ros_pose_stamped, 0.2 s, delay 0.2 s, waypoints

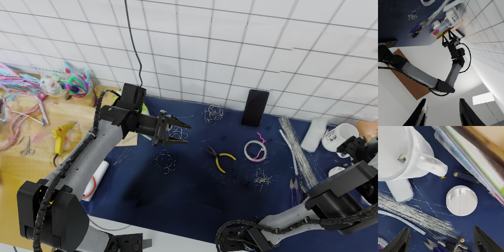R 209 -596 127, 16 -16 -97, -85 -53 -6, 78. L 287 -43 256, -22 -95 -23, 75 -31 58, 42. Camera 24 -33 819, 46 -4 -89, -8 -100 0
right_pose: {position: {x: 0.2092, y: -0.5958, z: 0.1265}, orientation: {x: 0.867, y: -0.484, z: 0.111, w: 0.029}}
right_gripper: {position: 0.0785}
left_pose: {position: {x: 0.2866, y: -0.0435, z: 0.2564}, orientation: {x: 0.735, y: 0.272, z: -0.342, w: 0.519}}
left_gripper: {position: 0.0421}

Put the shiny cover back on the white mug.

right_pose: {position: {x: 0.1818, y: -0.5927, z: 0.1166}, orientation: {x: 0.854, y: -0.481, z: 0.181, w: 0.076}}
right_gripper: {position: 0.0924}
left_pose: {position: {x: 0.2866, y: -0.0434, z: 0.2558}, orientation: {x: 0.735, y: 0.271, z: -0.341, w: 0.519}}
left_gripper: {position: 0.0416}
